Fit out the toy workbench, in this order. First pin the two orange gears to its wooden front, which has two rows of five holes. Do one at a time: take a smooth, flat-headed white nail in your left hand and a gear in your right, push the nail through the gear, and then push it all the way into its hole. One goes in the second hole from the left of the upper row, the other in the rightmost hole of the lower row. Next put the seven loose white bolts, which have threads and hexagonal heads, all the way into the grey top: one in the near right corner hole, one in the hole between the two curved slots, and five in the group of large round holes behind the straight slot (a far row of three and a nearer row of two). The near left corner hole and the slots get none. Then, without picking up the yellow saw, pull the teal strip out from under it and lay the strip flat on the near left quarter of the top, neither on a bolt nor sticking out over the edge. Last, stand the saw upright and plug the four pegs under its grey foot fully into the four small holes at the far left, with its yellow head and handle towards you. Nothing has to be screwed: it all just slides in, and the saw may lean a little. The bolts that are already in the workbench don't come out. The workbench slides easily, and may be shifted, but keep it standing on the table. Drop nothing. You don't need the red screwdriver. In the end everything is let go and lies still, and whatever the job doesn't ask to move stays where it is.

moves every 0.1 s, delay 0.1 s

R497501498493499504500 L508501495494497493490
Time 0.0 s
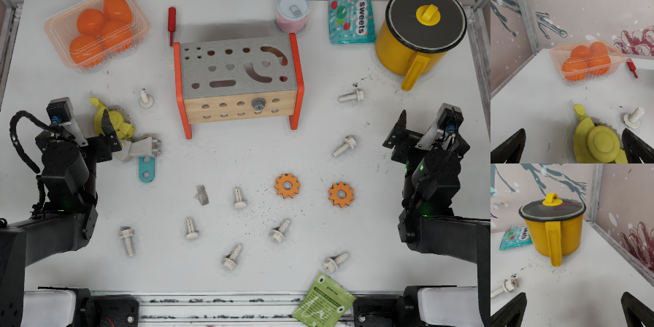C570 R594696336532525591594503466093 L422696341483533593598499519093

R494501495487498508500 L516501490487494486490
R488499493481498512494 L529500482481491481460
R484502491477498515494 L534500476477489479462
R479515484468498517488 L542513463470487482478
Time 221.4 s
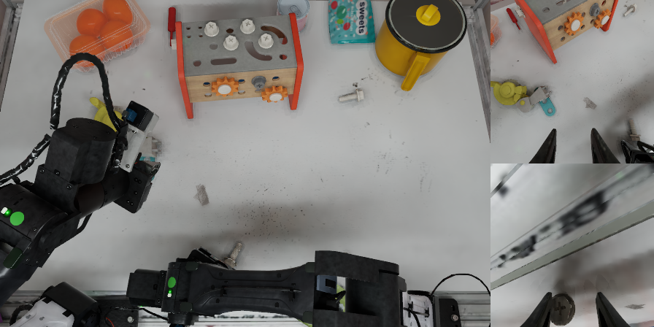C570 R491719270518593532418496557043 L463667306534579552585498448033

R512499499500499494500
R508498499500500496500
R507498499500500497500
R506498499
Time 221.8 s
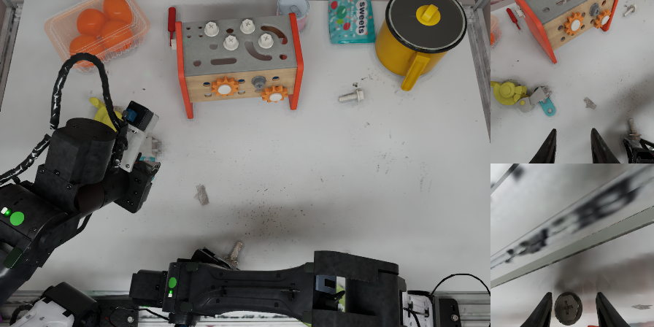C570 R492719270520593532418498557043 L463667306534579552585498448033

R505498499
R505498499
R505498499
R505498499
R505498499
R505498499
R503498500
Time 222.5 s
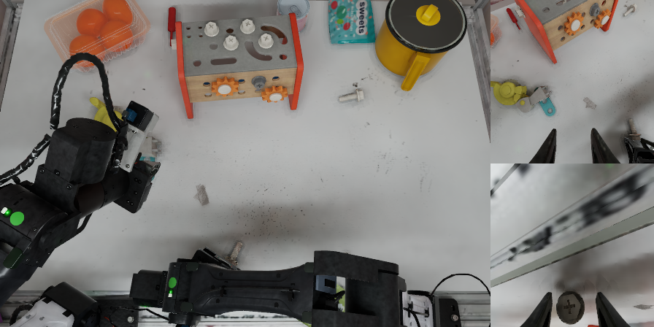C570 R493719269522592532418500557043 L463667306534579552585498448033

R502499500
hold
hold
hold
R500499500500500500460
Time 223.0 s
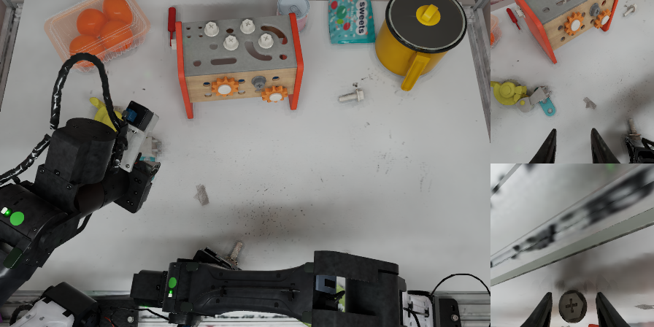C570 R494719269522592532418500557043 L463667306534579552585498448033

R500499500500500500460
R500499500500500500478
R500499500500500500478
R500499500500500500478
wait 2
R499484500500501501490
R499469500500501502490
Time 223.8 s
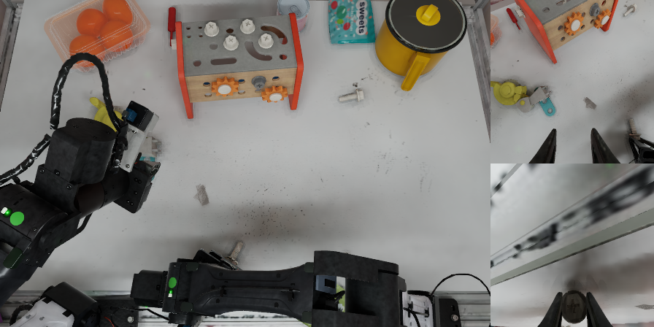C570 R494719269523592532418501557022 L463667306534579552585498448033

R502455510500515516490
R504445521500529530490
R509442533500541540490
R507448540499547544490
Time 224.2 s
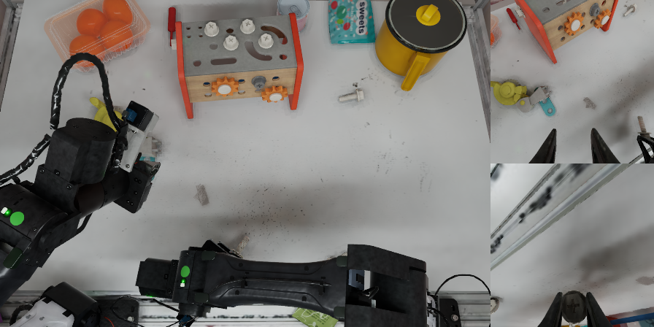C570 R499705275513595529432487572022 L463667306534579552585498448033

R503458541499547544490
R501463540498546544490
R499463541499544543490
R497460543499543544490
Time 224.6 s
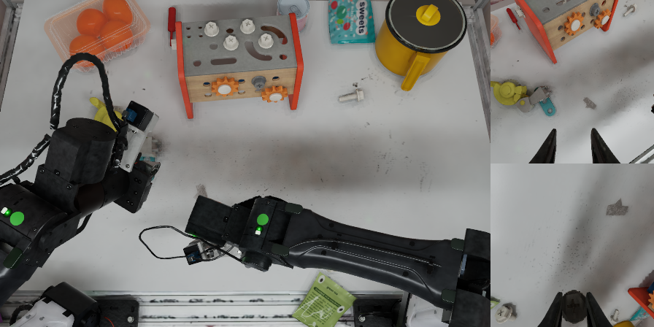C570 R507695288493595530480469593022 L463667306534579552585498448033

R495459544501540543490
R495460545501537542490
R495460544502533540490
R495460544503531539490
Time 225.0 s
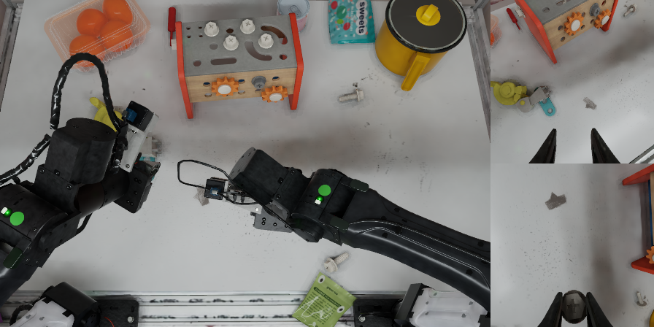C570 R512686301477589538528469591022 L463667306534579552585498448033

R494460543504528537490
R494459542505525536490
R494459542506522533490
R496459541507520532490
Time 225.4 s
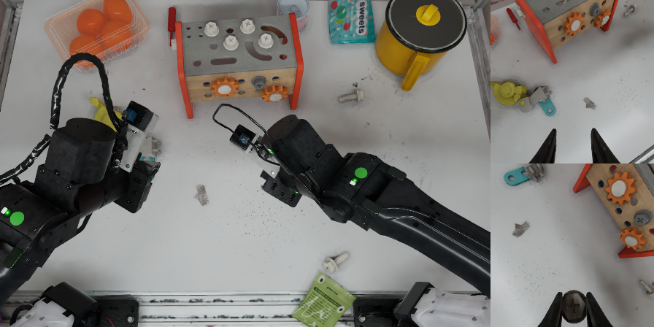C570 R515680313468581548560478577022 L463667306534579552585498448033

R496459539508518529490
R496460537509516528490
R496460536509514526490
R496459535509513525490
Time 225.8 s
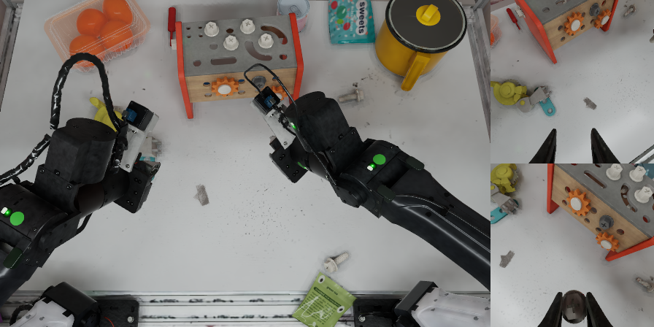C570 R518675323464574557576488564022 L463667306534578552585498448033

R497460535509511523490
R496460534510510521490
R495460535510509519490
R494459536510508517490
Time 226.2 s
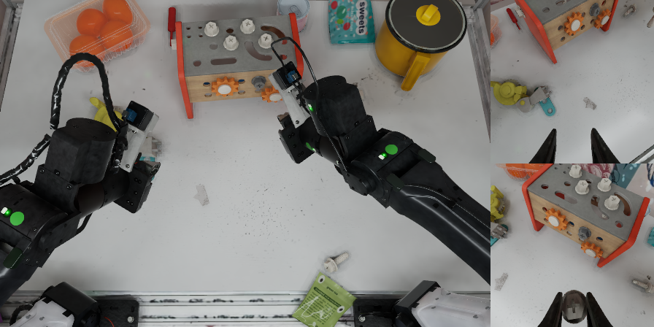C570 R521672330464569563584495554022 L463667306534578552585498448033

R494458537510507514490
R495459537510506512490
R496461535509505511490
R497464534508505510490
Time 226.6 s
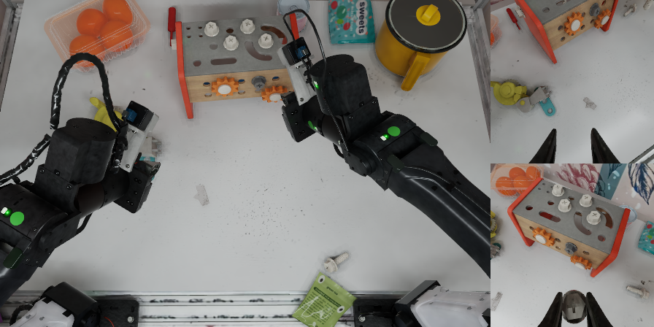C570 R523667339465566567588498548022 L463667306534578552585498448033

R498467532508504509490
R498469530507504508490
R497473528507503507490
R497475528507503507490
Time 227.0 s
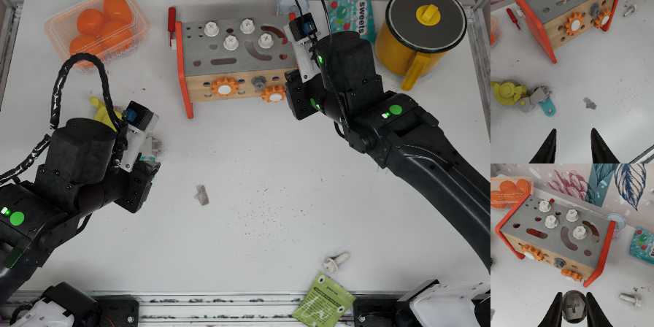C570 R524664347468564569590499543022 L463667306534578552585498448033

R495479527507502507490
R495482526507502507490
R493483525507501507490
R491483525508500507490
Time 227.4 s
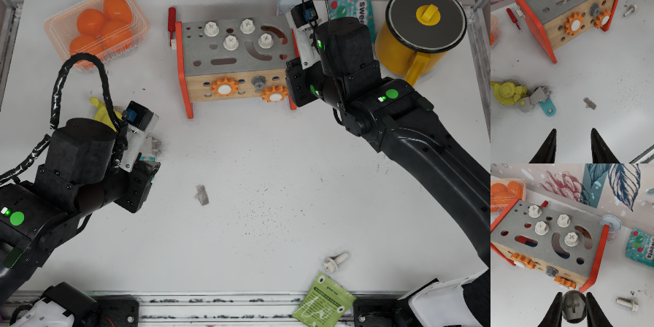C570 R525666352470566569591499541022 L463667306534578552585498448033

R490481525509500507490
R490479526509499508490
R490475522510499508490
R491472519511499508490
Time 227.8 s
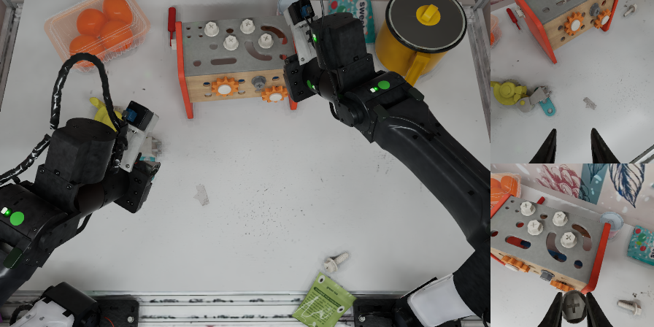C570 R525670355470567568591500540022 L463667306534578552585498448033

R491470515511499507490
R491470514511499507490
R491471513510499507490
R491471513510499507490
R491471513510499507490
R491472513510499507490
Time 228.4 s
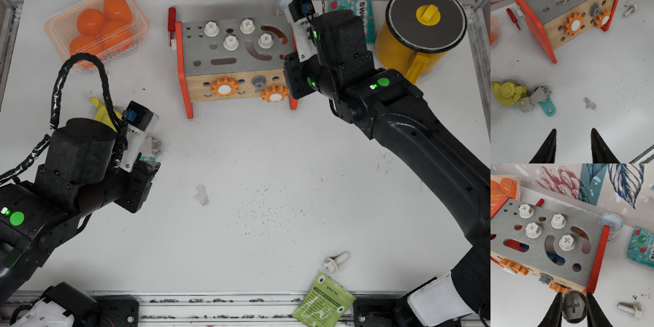C570 R525669356470567568592500540022 L463667306534578552585498448033

R491472513510499507490
R492474512510499506490
R493478511509499506490
R494479510508499505490
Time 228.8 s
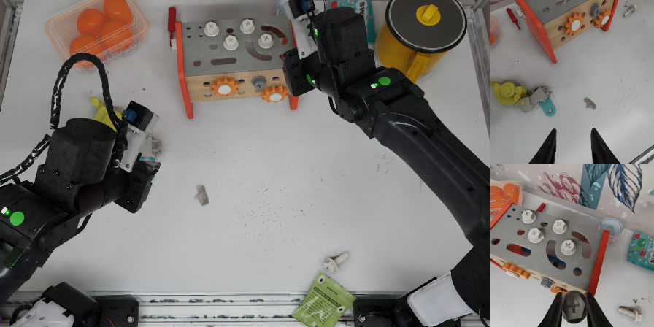C570 R524667357469565570591500541022 L463667306534578552585498448033

R494480510508500505490
R494481509507500505490
R495480509507500505490
R494480509507500505490
R494480509508500505490
R495481509507500505490
R495481509507500505490
R494481509507500505490
R495481509507500505490
R495481509507500505490
R494481509507500505490
R500500500500500500490
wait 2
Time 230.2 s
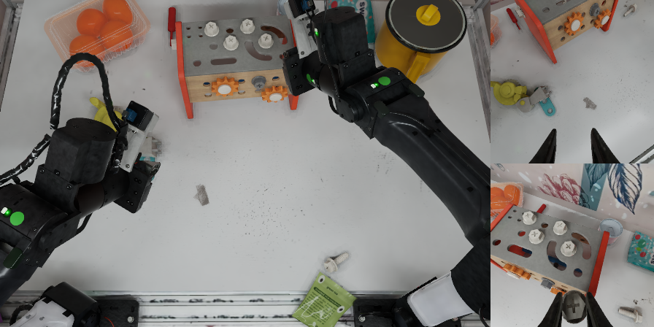C570 R525668356469566569591500541022 L463667306534578552585498448033

R498496503
R497494504503500502490
R497493504503500502490
R497493504503500502490
R496489507505500503490
R493479511509500505490
R492474514511500507490
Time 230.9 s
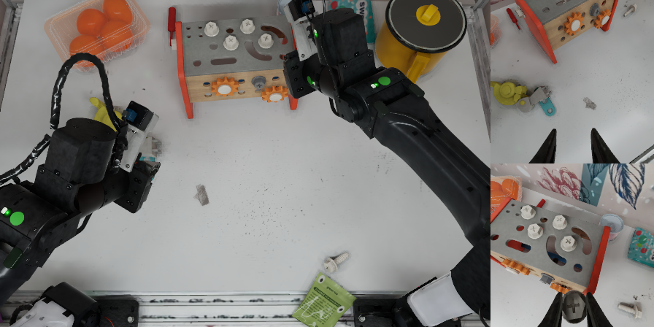C570 R525668356469566568591500541022 L463667306534578552585498448033

R493476513510499506490
R494480510508500505490
R495483508506500504490
R496485507505500504490
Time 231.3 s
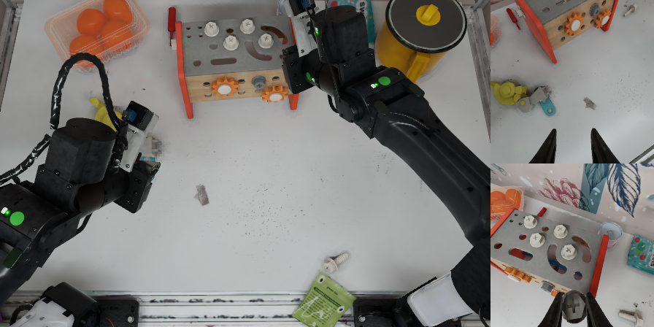C570 R524666357468563571591500541022 L463667306534578552585498448033

R496485506505500504490
R496485506505500504490
R496485506505500504490
R496485506505500504490
R496485506505500504490
R497486506505500503490
R497489504504500503490
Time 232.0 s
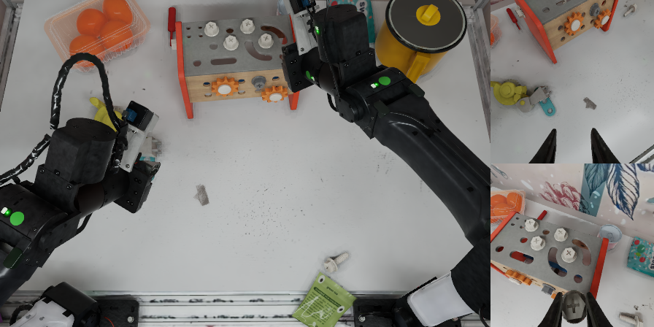C570 R523664359467560572591501541022 L463667306534578552585498448033

R498493502
R499496501
R500497500
R500498500
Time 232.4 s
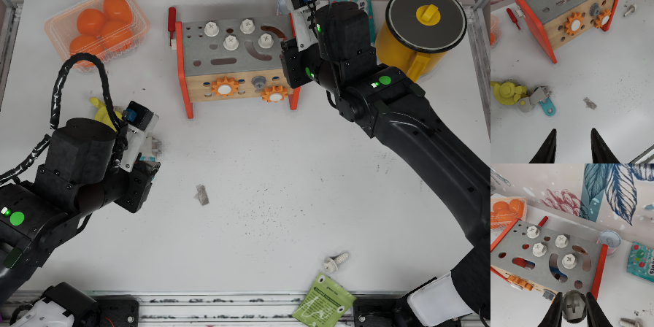C570 R523663359466559574591501541022 L463667306534578552585498448033

hold
R500498500
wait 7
R500499510
R499499521
R499506523
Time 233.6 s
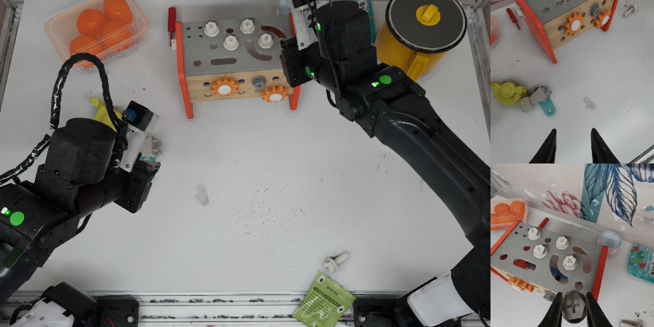C570 R522660362465557575591502541022 L463667306534578552585498448033

R499518518
R499524508497499498490
R498522506497498498490
R499517503498498498490
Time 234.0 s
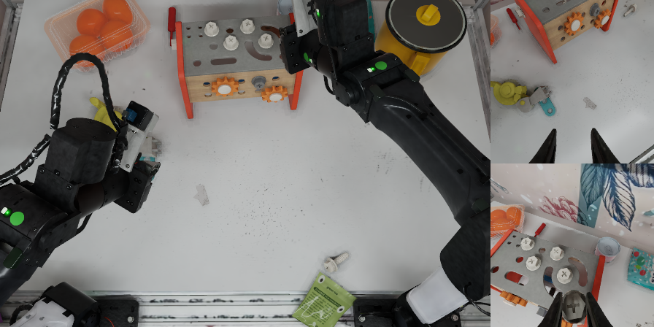C570 R522663366465557575592503540022 L463667306534578552585498448032

R500514502498499498490
R500513501
R500512500498499497490
R500513500498499497490
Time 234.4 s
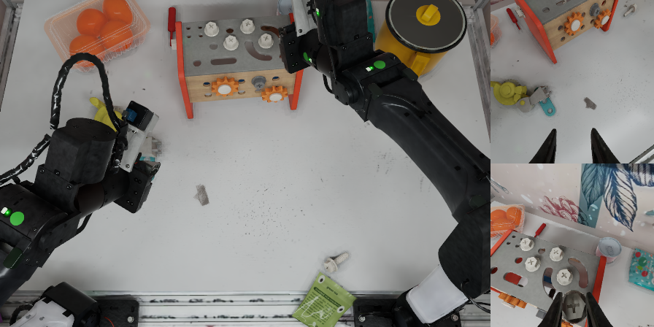C570 R522663367465557575591503540022 L463667306534578552585498448032

R500513500498499497490
R500513500498499497490
R500513500498499497490
R500513500498499497490
R500512500498499498490
R501509500
R501506499
R501505499
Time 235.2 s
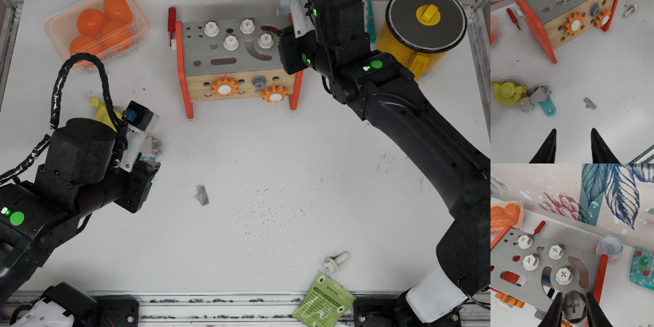C570 R522665367465558574591503541022 L463667306534578552585498448032

R501505499
R501504499
R501504499
R501505499
R501505499
R501505499
R501505499
R501504499
R501504499
R501506499
R501508499
R501508499
R501506499
R500503500
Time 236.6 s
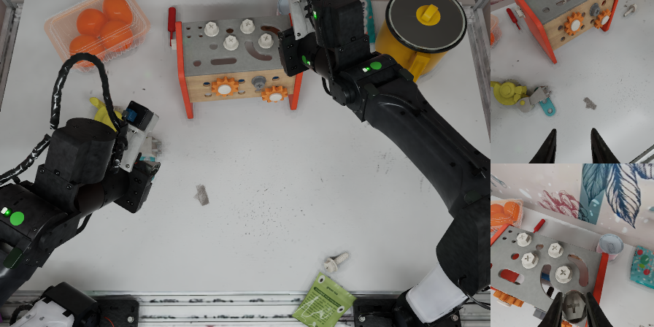C570 R522667367465558573591503541022 L463667306534578552585498448032

R500502500
R500502499
R500503499
R500503499
R500503499
R500503499
R500503499
R500502499
R500502499
R500502499
R500504500
R500505500
R500507500499500498490
R499509501
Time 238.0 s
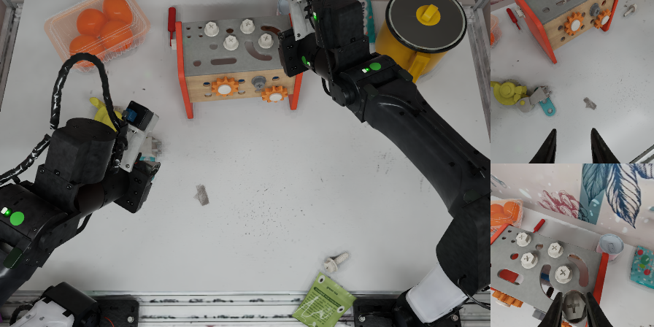C570 R522667367465558573591503541022 L463667306534578552585498448032

R499510501497502501490
R500509500496504504490
R500508500499500499490
R500507500501495493490
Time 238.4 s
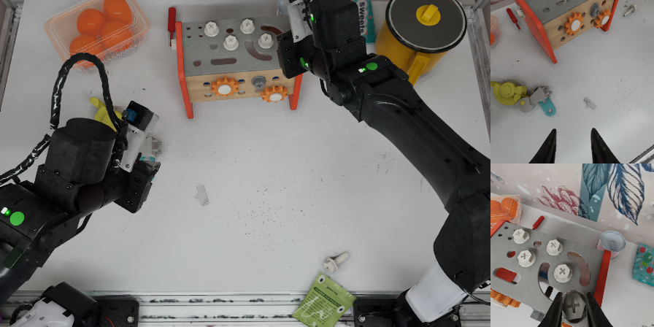C570 R522670367466560572591503541022 L463667306534578552585498448032

R499508501499498496490
R499508501496503502490
R500510501496503502490
R500512500496502500490
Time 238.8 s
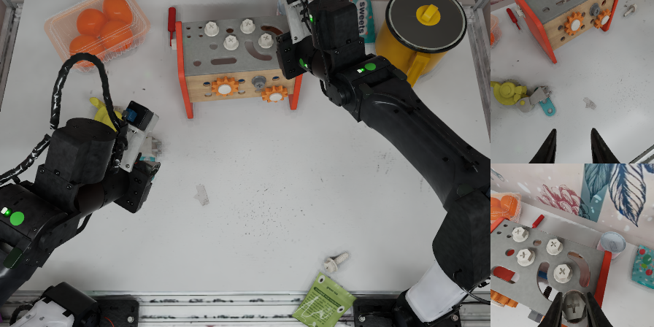C570 R522670368465559573591502542022 L463667306534578552585498448032

R500512499496501498490
R500512499496501498490
R501512499496501498490
R501512499496501499490
R500512499496501499490
R500512499496501499490
R500512499496501498490
R501512499496501498490
R501512499496501498490
R501512499496501499490
R500512499496501499490
R500512499496501499490
R501512499496501498490
R502506496496505506490
R503499494495510513490
R504499492501500500490
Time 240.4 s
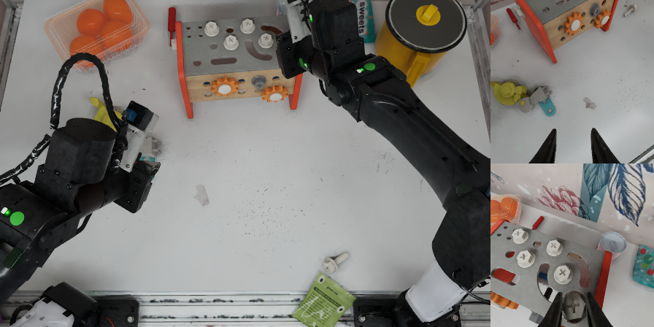C570 R522672368466560572592505540022 L463667306534578552585498448032

R504493492509489486490
R503487493504497496490
R504485493496509512490
R505486493501504503490
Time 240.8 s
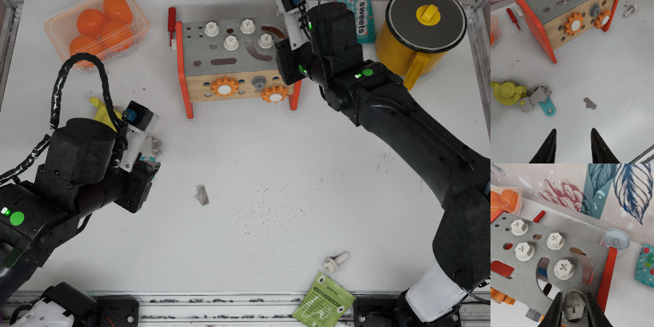C570 R522674367465560572591502542022 L463667306534578552585498448032

R504487493508492489490
R504488493503499498490
R504489494495511512490
R504491495499505505490
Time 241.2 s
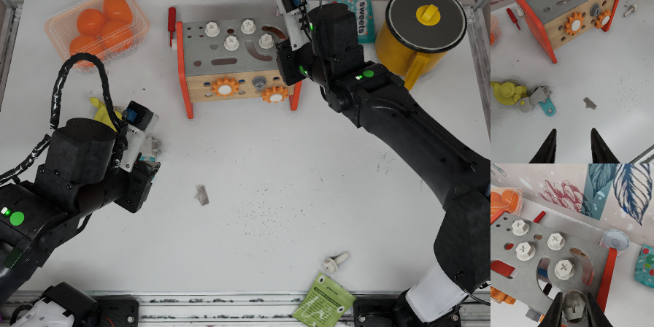C570 R522674367465560572590502543022 L463667306534578552585498448032

R503492496506495492490
R502494497504497495490
R501494499499504504490
R501495500499505505490
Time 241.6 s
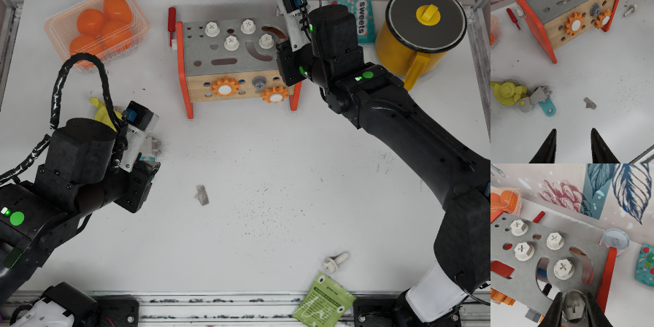C570 R522674367464559572590501543022 L463667306534578552585498448032

R500496502500502502490
R500496502
R500497501
R501496501
R501497502
R501497502
R501497502
R501497502
R501496502
R501497501
R501497501
R500497501
R500497501
R500497501
R500502500
R500508500
R500513500
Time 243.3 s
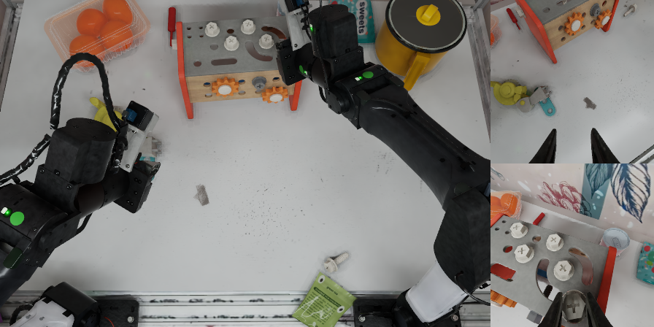C570 R522674367464558573591503542022 L463667306534578552585498448032

R501518499
R501516499
R500513500
R500508500500501500514
